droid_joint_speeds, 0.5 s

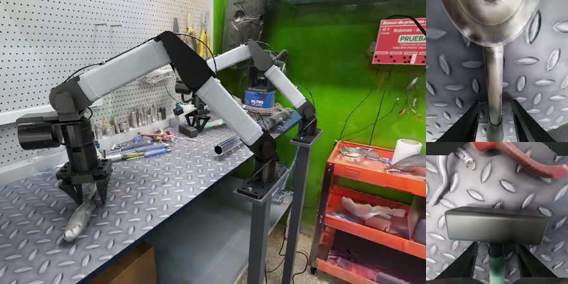R joints 26 135 112 -61 -8 -48, 422 3 20, 3 16 -99, 96 -26 -1, 63. L joints 50 134 109 -66 0 97, 288 570 16, -1 -1 -100, -73 -68 1, 51. Camera -231 826 352, 53 -77 -36, -83 -56 0

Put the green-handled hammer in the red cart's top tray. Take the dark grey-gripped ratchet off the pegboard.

[0.00, -0.01, -0.01, 0.01, 0.00, 0.00, 0.77, 0.00, 0.00, -0.01, 0.01, 0.00, 0.00, 0.91]
